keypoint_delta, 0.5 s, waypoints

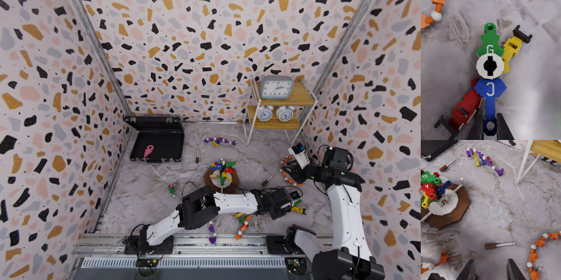R 343 641 388, -46 64 61, 81 1 59, 30. L 345 824 279, 63 75 21, 29 2 -96, 15. Camera 879, 2 77 64, 100 -2 0

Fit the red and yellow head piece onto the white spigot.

R500500500496500498504499503 L497473500506490516514491487
